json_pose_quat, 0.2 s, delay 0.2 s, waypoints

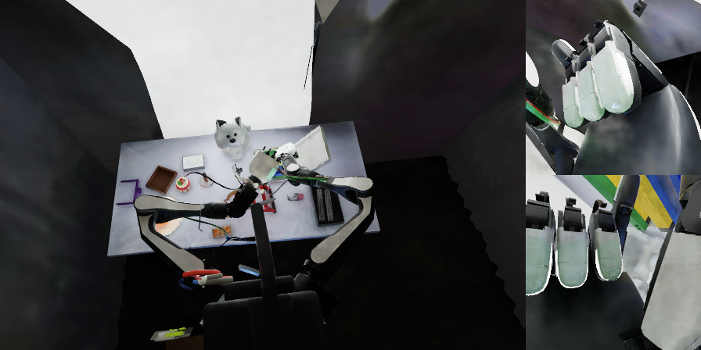R 507 -161 65, -4 26 -97, -100 -4 3, 40, tips 29 100 70, 35 37 77, 15 70 -3, 30 67 -19, 44 66 -31. L 390 -82 304, 54 -39 -74, 57 -48 67, 46, tips 6 -109 87, 5 -38 90, 16 -80 19, 36 -79 13, 54 -79 7. Camera -182 -5 1281, 48 -3 -88, -9 -100 -1
{"right": {"position": [0.507, -0.161, 0.065], "rotation": [0.077, -0.714, 0.688, 0.105], "gripper": 0.040, "thumb": [0.029, 0.100, 0.070], "index": [0.035, 0.037, 0.077], "middle": [0.015, 0.070, -0.003], "ring": [0.030, 0.067, -0.019], "little": [0.044, 0.066, -0.031]}, "left": {"position": [0.390, -0.082, 0.304], "rotation": [0.314, 0.842, 0.404, 0.173], "gripper": 0.046, "thumb": [0.006, -0.109, 0.087], "index": [0.005, -0.038, 0.090], "middle": [0.016, -0.080, 0.019], "ring": [0.036, -0.079, 0.013], "little": [0.054, -0.079, 0.007]}}

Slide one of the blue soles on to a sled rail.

{"right": {"position": [0.507, -0.153, 0.032], "rotation": [0.081, -0.711, 0.690, 0.105], "gripper": 0.035, "thumb": [0.029, 0.098, 0.070], "index": [0.035, 0.038, 0.077]}, "left": {"position": [0.389, -0.084, 0.305], "rotation": [0.313, 0.843, 0.404, 0.170], "gripper": 0.042, "thumb": [0.006, -0.110, 0.087], "index": [0.005, -0.038, 0.091]}}
